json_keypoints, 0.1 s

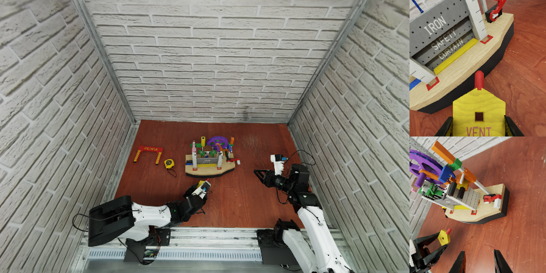R 249 -209 195, 64 63 -44, 31 -74 -60, 30. L 209 64 79, 80 -38 -46, -55 -78 -32, 51. Camera -107 56 915, 62 -1 -79, 1 -100 2
{"right": {"points": [171.9, -284.2, 247.4, 241.5, -190.6, 209.6, 256.8, -227.7, 179.4]}, "left": {"points": [112.8, 109.7, 134.5, 189.7, 36.8, 67.9, 228.5, 92.0, 90.4]}}

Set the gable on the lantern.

{"right": {"points": [170.5, -261.1, 259.9, 241.2, -174.3, 209.8, 238.7, -208.5, 172.6]}, "left": {"points": [114.0, 72.1, 154.4, 198.4, 0.9, 105.0, 217.3, 19.3, 120.0]}}
